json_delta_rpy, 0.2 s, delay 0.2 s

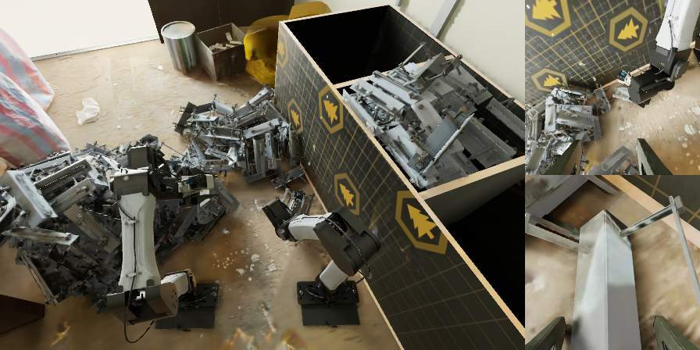R 289 -143 14, 65 -30 -69, -41 -91 1, 75. L 217 117 339, 30 -86 -41, -90 -11 -42, 47. Camera -166 0 964, 56 -2 -83, -2 -100 1

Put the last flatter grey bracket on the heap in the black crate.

{"right": {"rotation": {"roll": -0.2, "pitch": 0.0, "yaw": 0.0}, "grip": 0.83}}
